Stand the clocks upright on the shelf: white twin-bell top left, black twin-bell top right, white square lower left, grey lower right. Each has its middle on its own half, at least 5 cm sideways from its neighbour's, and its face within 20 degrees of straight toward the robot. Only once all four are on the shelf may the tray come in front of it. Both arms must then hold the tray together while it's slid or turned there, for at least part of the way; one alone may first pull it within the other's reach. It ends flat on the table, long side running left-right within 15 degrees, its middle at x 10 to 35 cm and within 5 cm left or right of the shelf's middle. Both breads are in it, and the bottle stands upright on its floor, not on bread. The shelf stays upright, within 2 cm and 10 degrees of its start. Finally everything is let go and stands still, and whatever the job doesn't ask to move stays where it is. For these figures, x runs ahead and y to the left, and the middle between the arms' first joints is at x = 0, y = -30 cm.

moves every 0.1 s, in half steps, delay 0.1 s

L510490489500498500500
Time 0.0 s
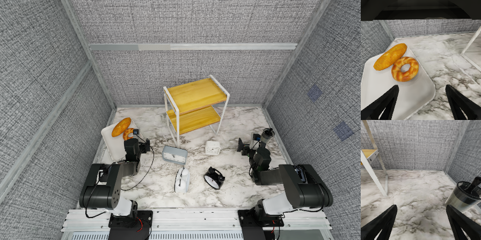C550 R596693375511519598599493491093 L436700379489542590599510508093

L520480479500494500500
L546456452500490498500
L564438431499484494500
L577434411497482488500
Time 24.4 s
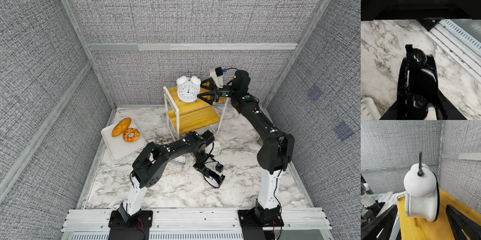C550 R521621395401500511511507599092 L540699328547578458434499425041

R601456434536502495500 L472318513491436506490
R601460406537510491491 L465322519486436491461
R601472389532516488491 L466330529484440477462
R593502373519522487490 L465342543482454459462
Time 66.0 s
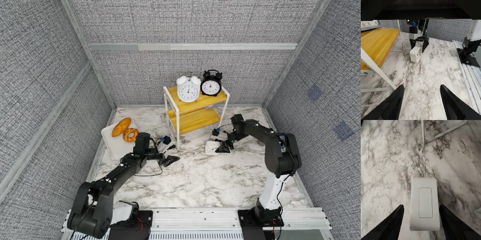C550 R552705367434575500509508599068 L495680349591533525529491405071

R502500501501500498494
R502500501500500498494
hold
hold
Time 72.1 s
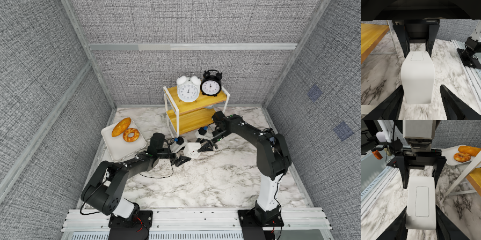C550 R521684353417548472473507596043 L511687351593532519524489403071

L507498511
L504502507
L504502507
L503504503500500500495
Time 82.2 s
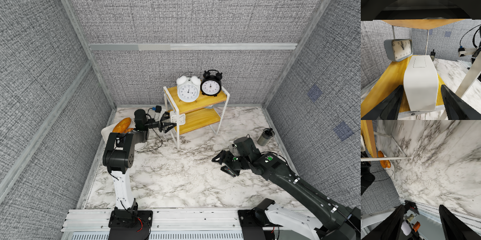C550 R542680330444578529570562466066 L492670395598497522522491403075

L500504498
hold
hold
hold
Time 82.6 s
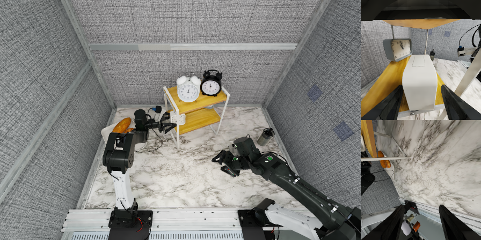C550 R542680330444578528570562466066 L492671395598498521521491403076

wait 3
L494500499
L487500497
L468500493
L452498489500498500500
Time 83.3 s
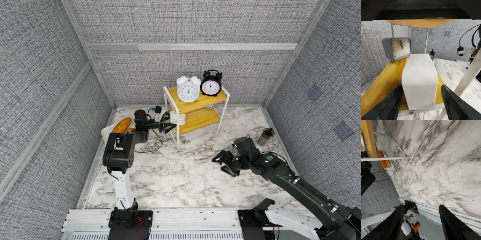C550 R542680330444578528570562466066 L492672394598498521521490403076

L426498485505484503500
L412496478512472505500
L404504470516450517485
L401516475523432527485
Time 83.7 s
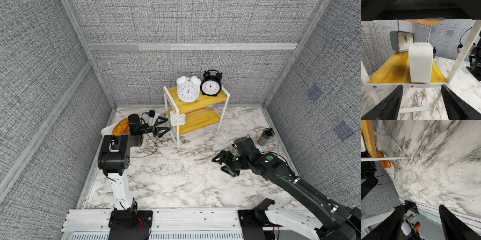C550 R542680330444578528570562466066 L481676390596500529529486405072

L400544485519420543480
L399568498514414556487
L402588505503418571482
L404596503495422581488
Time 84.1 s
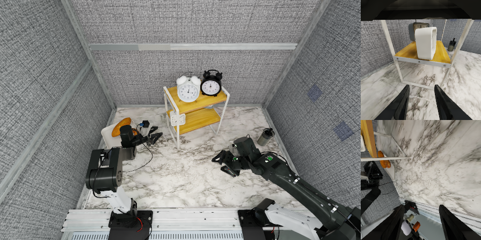C550 R542680330444578528570562466066 L468683383578515560561499421047

L407592492487432592482
L411590474481440599488
L409580454476450605491
L401572440473454608500
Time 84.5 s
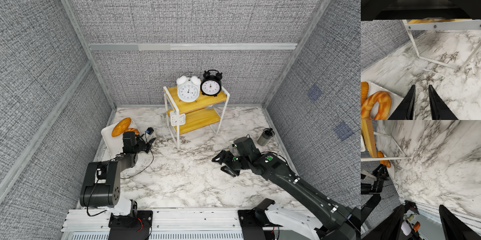C550 R542680330444578528570562466066 L458696380544545578577526442026

L386560427467460609500
L377548417463466610500
L368534415458474605500
L368524413454482600500
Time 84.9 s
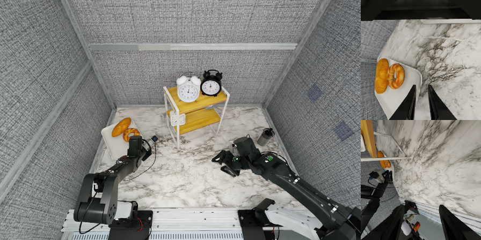C550 R542680330444578528570562466066 L446704370503568573565554447024

L390514428459488578500
L413500447467492559500
L444486472482494537500
L463478492494496524500
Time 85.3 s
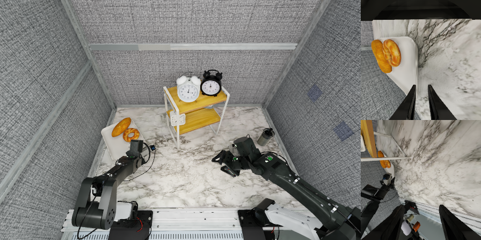C550 R542680330444578528570562466066 L433709359474579556545561435024

L475472506501496514500
L480470511506494509500
L485470514508494506500
L485472514509494504500
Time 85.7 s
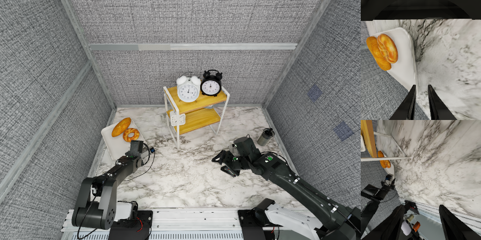C550 R542680330444578528570562466066 L431709357469579553540561432024

L489474513509496502500
L492484508506496501500
L497492505
hold
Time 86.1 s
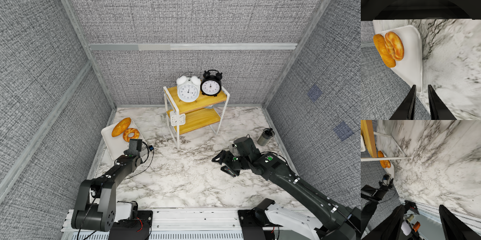C550 R542680330444578528570562466066 L430706359467577555541564435024

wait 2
L498508507
L495514512
L491526521500500500508
L488538528500502500508
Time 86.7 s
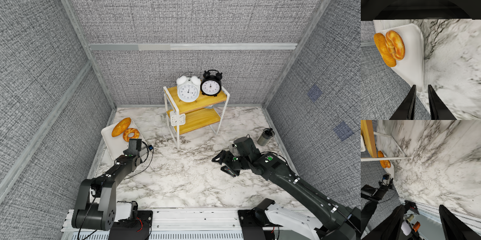C550 R542680330444578528570562466066 L429706359466576555542564436026

L490536527500504500505
L494528526
L500518518503506497500
L505514513501506498500
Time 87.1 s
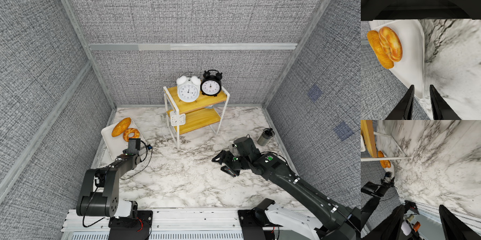C550 R542680330444578528570562466066 L426711362464576554541565436031

L508512506
L509514502
L509514502
L508514500
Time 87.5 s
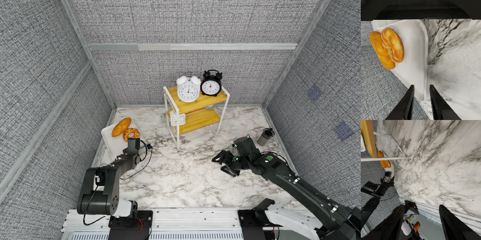C550 R542680330444578528570562466066 L425711364464575555541566437031

L506516501
L502514501
L500516502
L497518503
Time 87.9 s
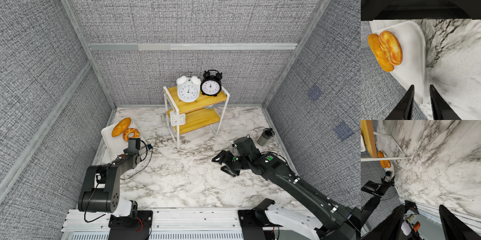C550 R542680330444578528570562466066 L426712364466576555540565436031

L497518503500500498492
L494518501500500498492
L498512499500500500495
L499510496
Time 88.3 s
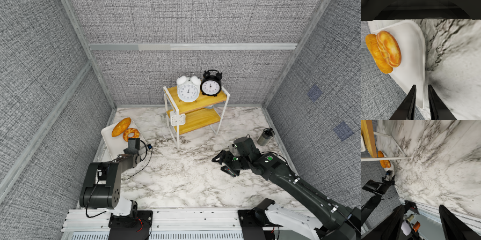C550 R542680330444578528570562466066 L426714366466576555541565436024

L501510494
L500512492
L500514492496500499490
L500516490496500499490
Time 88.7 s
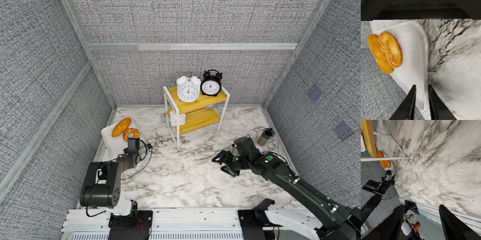C550 R542680330444578528570562466066 L425714366466575556541566436022

L500514490496500499491
L500512492
L498510492498500500487
L499510494498500500489
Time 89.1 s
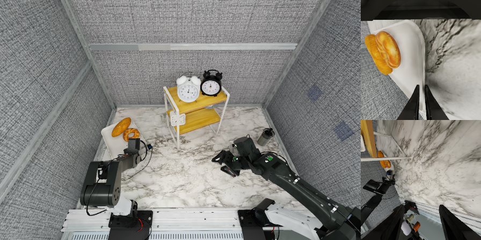C550 R542680330444578528570562466066 L426715366467576556541565436009

L499506494498498500495
L497506495498498500495
L497506495498498500495
L499504496
L499502496
L499500496
L499496496
L499494496
L499492496
L499492496
L499492496
L499492496
L499494494
L499492496
L499494496
L498494499
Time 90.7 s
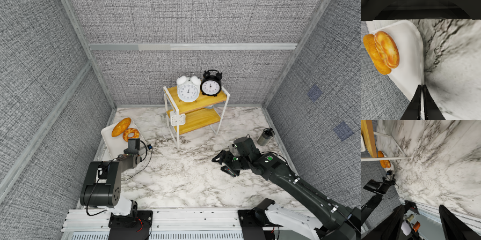C550 R542680330444578528570562466066 L426715365467577555541564435006

L498494500
L499494502
L499496502
L499496504
